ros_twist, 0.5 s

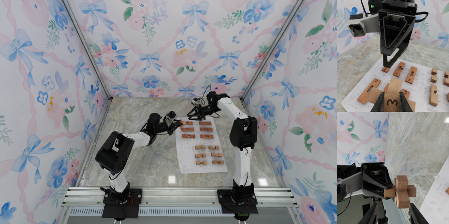R 409 -68 180, -16 92 -36, 14 -34 -93, 40. L 370 -4 167, 40 -90 -18, -91 -41 3, 18. Camera -123 67 879, 63 0 -78, 0 -100 1

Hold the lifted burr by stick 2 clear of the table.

right_twist: {linear: {x: 0.000, y: 0.000, z: 0.000}, angular: {x: 0.00, y: 0.00, z: 0.00}}
right_gripper: {position: 0.041}
left_twist: {linear: {x: 0.000, y: 0.000, z: 0.002}, angular: {x: -0.01, y: -0.01, z: 0.00}}
left_gripper: {position: 0.005}
